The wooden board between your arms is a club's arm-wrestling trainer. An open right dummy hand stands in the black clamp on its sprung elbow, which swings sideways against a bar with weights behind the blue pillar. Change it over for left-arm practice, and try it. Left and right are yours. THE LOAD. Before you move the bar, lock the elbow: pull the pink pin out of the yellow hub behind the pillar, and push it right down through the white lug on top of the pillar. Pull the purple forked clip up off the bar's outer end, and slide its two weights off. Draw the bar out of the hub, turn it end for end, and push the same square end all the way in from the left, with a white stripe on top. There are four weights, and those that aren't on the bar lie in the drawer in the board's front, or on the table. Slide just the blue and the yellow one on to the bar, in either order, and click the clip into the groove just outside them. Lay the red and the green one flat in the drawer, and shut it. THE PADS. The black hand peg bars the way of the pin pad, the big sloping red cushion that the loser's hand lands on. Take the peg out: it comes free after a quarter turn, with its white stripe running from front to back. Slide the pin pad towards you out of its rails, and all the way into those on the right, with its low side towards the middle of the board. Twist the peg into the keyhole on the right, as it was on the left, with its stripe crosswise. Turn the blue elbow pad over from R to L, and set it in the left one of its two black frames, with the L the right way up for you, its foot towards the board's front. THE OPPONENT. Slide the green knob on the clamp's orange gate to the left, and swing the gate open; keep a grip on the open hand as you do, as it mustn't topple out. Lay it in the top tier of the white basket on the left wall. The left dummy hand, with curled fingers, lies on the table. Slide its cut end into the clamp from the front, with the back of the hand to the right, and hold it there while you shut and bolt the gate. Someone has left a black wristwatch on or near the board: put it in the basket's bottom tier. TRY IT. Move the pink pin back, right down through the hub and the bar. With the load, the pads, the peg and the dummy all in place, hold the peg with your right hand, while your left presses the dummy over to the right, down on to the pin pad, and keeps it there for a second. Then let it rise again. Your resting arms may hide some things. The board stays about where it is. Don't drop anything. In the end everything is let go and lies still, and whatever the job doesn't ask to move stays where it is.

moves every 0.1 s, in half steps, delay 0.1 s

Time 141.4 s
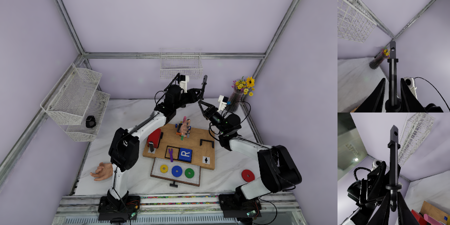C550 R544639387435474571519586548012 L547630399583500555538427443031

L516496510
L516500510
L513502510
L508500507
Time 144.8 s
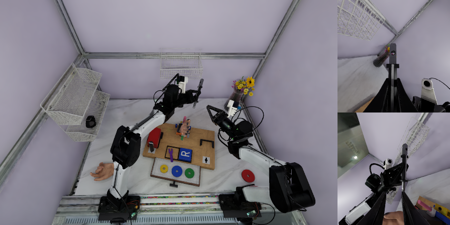C550 R553638377435475571523583550029 L545637403585505552540429442016

R516570485483498463500 L436494472517524517490
R523570484481500461500 L439508467515528521490
R526568479482500458500 L430524471515528524490
R527572476481500454500 L424536476516530529490
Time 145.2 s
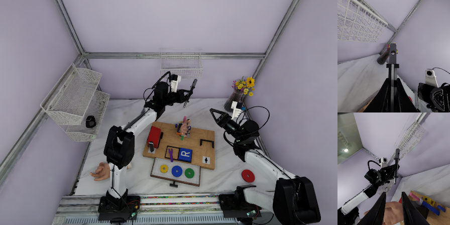C550 R558640373433487573537579549029 L533638403589508545540438432016

R522568480482500458500 L437534474513528526490
R524562478482498455500 L440538471514530527490
R528558477482498453500 L442542467516534529490
R525550480486498460500 L454532468512530524490
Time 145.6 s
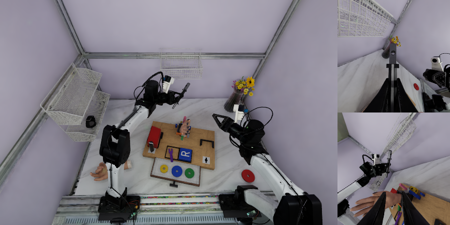C550 R562645370433502574551574544029 L522643404592515537539447425016

R528554474484498459500 L449536475513530526490
R530560470482498453500 L447548476513532528490
R525550477484498461500 L460550479506528523490
R527548470486498457500 L455576480503530526490
